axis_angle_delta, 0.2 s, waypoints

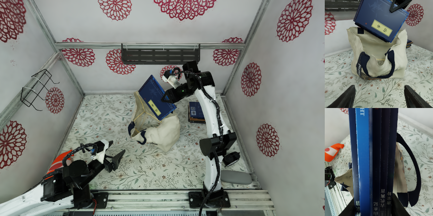R 394 -93 334, 24 69 -69, 74 -59 -33, 42. L 168 135 249, 81 -56 -17, -57 -82 -1, 73. Camera -127 -68 881, 64 -1 -77, -1 -100 0

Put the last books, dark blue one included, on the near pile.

right position: -2.2 -0.8 4.7; rotation: 0.42 -0.89 0.21 8.6; gripper: 0.0
left position: 0.0 0.0 0.0; gripper: 7.3
